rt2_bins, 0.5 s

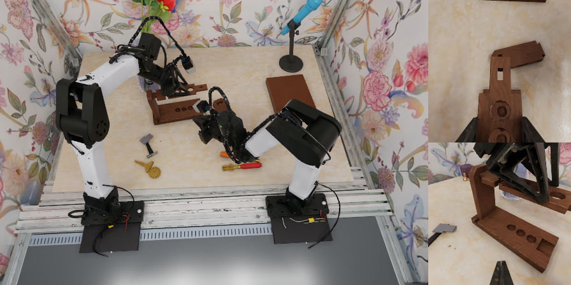R 295 23 104, 64 72 -28, 75 -67 0, 0. L 411 57 140, 12 -67 -73, -99 -16 -2, 46. Camera -191 -34 829, 47 -1 -88, -4 -100 -1

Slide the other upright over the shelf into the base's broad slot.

0 128 128 128 128 128 128 255 127 137 127 128 128 128 138
